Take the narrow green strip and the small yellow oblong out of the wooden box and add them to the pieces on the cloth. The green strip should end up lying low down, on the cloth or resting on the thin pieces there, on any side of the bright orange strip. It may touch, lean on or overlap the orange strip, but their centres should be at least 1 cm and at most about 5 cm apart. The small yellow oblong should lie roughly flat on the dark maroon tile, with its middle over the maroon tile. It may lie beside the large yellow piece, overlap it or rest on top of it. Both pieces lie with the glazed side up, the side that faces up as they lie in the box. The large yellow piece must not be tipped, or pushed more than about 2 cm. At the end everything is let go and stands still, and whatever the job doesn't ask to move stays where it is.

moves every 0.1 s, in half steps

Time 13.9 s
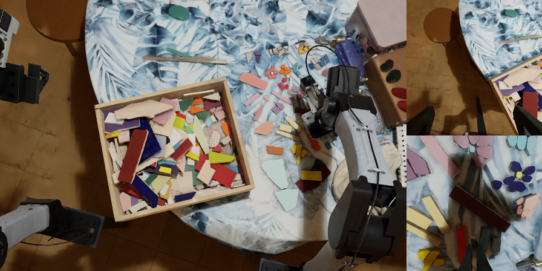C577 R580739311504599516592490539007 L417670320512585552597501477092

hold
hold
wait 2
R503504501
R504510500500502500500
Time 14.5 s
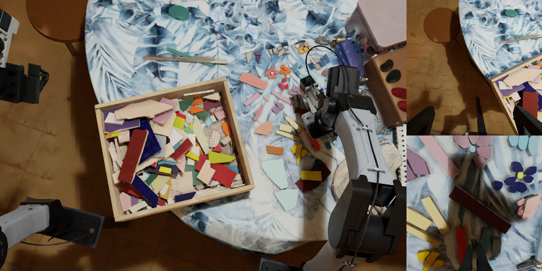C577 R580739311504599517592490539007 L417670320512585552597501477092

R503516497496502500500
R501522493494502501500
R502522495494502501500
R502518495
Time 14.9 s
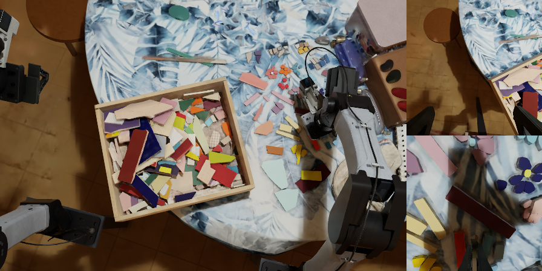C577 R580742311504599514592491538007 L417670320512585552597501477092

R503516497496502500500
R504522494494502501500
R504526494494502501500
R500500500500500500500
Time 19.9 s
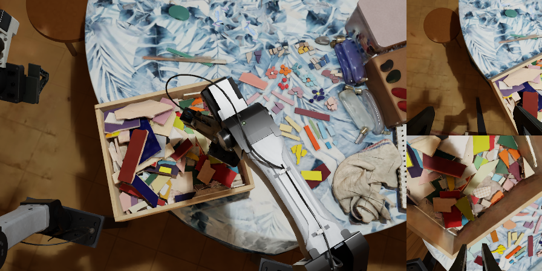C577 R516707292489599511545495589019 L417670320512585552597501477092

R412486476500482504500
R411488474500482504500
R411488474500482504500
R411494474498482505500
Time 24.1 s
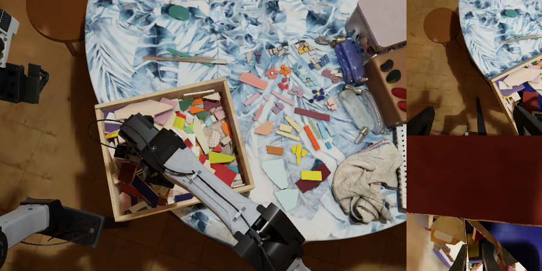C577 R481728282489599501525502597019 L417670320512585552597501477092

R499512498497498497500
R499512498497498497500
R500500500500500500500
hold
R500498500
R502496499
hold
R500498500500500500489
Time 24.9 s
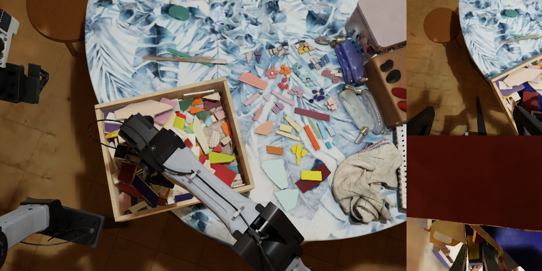C577 R481729282490599501525502597019 L417670320512585552597501477092

R500496500500500500489
R500498500500500500494
R502498505
R503498503
R502498504
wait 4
R499480503504500505500
R497462503508500507500
R502442504508508507500
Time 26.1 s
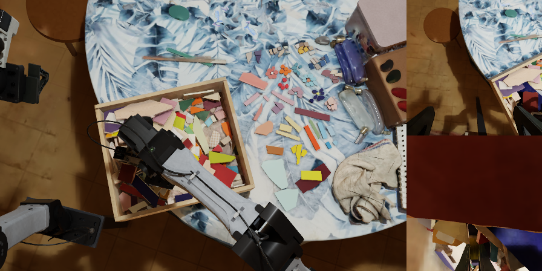C577 R481729281489599500524503597011 L417670320512585552597501477092

R506422504508516507500
R515402504511532510500
R521390508515542513500
R536394508516550515500
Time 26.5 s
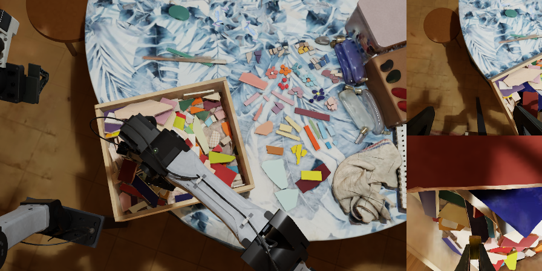C577 R484721280491600503538501593011 L417670320512585552597501477092

R549408506513554514500
R564434502509556511500
R572458494506556508500
R574474493505556506500
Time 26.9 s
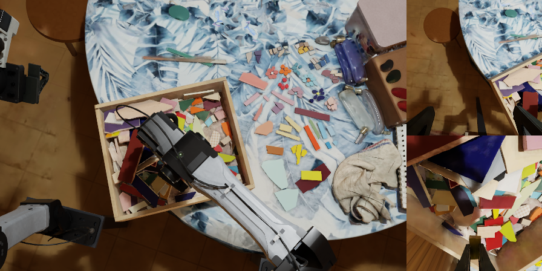C577 R494714280490599509562499579011 L417670320512585552597501477092

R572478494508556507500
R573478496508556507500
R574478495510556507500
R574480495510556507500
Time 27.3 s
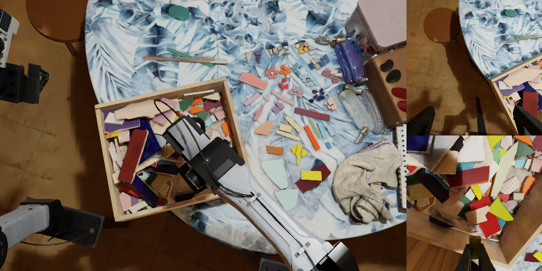C577 R506714278493599514581497559011 L417670320512585552597501477092

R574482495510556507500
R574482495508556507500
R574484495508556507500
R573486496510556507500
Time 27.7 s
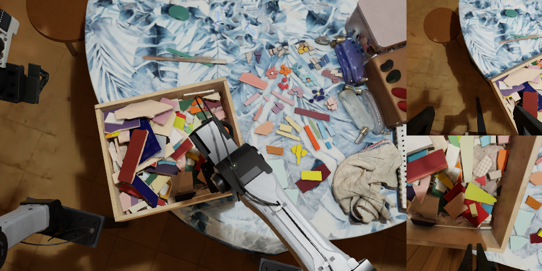C577 R518713277497598517594497533007 L417670320512585552597501477092

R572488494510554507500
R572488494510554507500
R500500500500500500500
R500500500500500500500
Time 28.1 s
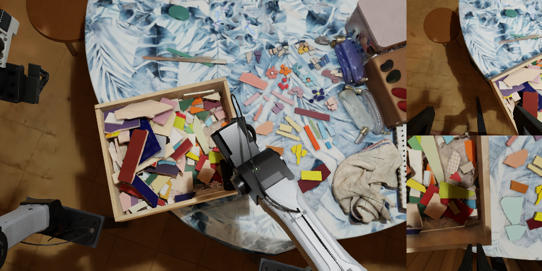C577 R525714276500598518599497515007 L417670320512585552597501477092

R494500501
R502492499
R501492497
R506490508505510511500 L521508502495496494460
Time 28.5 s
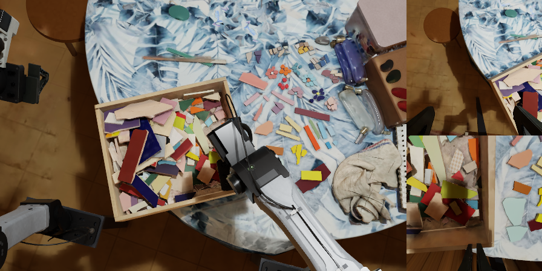C577 R525715276501598518599497516007 L417670320512585552597501477082

R511488519508522518500 L543518503492492488460
R514486526509528525516 L565526503485486482460
R514484520509530529516 L574536504482482480469
R506482513508524527509 L562534505483480481481
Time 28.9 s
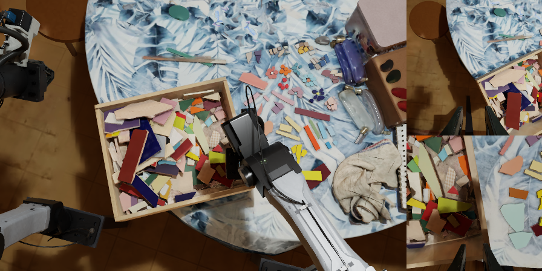C577 R528715282495597523600504501022 L428673320518586547597491478025

R503480512508524527500 L563534502481476482495
R501480517509524529500 L568532500479474483500
R502480514509522529500 L564530500480476485500
R502480514507522530500 L564530500480474485500
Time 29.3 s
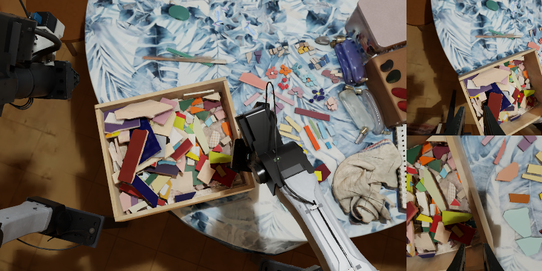C577 R529714286488595528598515488022 L440677319523589540597481487023

R501478517509524533500 L569528497481472487500
R501478517510520531500 L564524495482474489500
R500478515510520531500 L566524494481474491500
R500474520510520533500 L569520493482472490500
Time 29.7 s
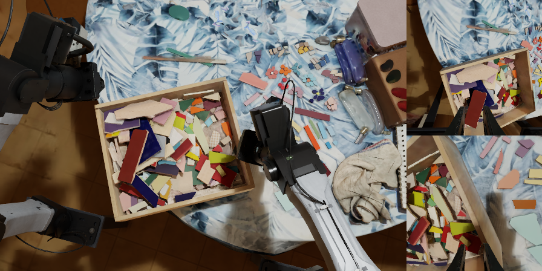C577 R530714291480592535593529477022 L452681316524592532597475498023

R498474516510518531500 L566514494485476491500
R499474518509518533500 L567512492486474493500
R498472521509518535500 L570510490486472493500
R499472518510516533500 L566512490489476494500
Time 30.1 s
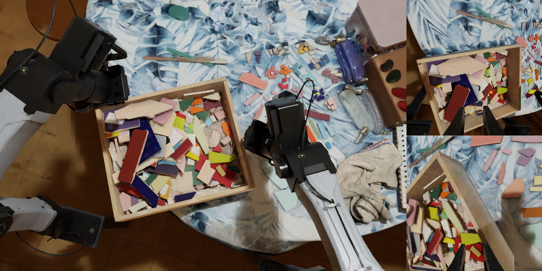C577 R531713297473586542585542469022 L464685313525594525596472509023

R498470516510514533500 L564514486488474497500
R499466518511514534500 L568514485488474497500
R500466515510512533500 L564514486488476499500
R500466515511512534500 L564518482487474499500
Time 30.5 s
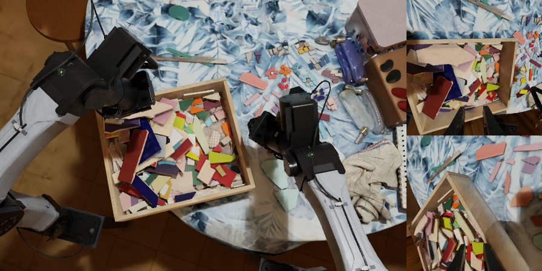C577 R532711302466580550575555463022 L475688309524595519594472520023

R499462518513512538500 L564520477487474501500
R499464513511510534500 L557518476490476502500
R501462513511508534500 L556522474488476503500
R502458514515506537500 L558526474489474505500
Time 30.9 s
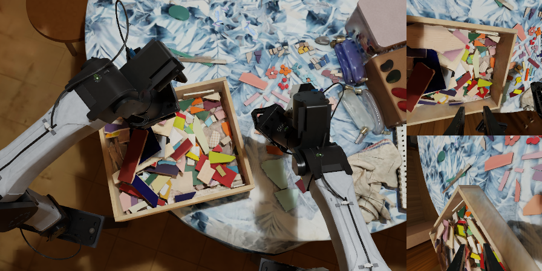C577 R534709307460572556564566462022 L484691305523596515592473528023

R503458512514506535500 L554526473490478507500
R503458507512504536500 L554530469490478507500
R501454508514502540500 L556532468491476509500
R502454505514500535500 L549528471493478508500
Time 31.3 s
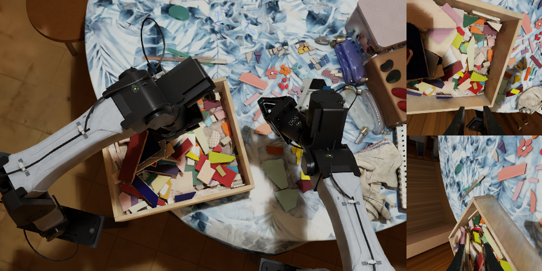C577 R536704314452558566548580465022 L496696298519598510590478538023

R502456499512498536500 L550536469492478510500
R504456498515496537500 L549540467492478512500
R503458497513494534500 L545538469494480511500
R505458491511490534500 L544546467495480513500
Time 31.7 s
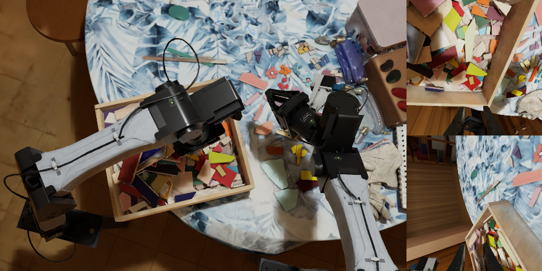C577 R539699317446543572533590471022 L504702292514599506588485546023

R506456489515488537500 L542548468495480513500
R505464487511488534500 L538544472497482512500
R504474476509484533500 L534554469496482515500
R505474472510480533500 L532560470497482517500
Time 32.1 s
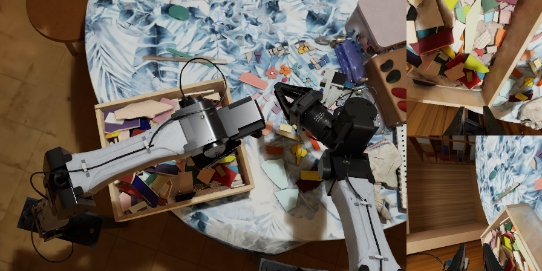C577 R542692318439525575519597483022 L511710286508600503585492552023

R505480472507480530500 L528556474498486516500
R501488464503476527500 L521560479499488518500
R500492461504474523500 L516554486501490517500
R501494458503474521500 L511550491500492515500
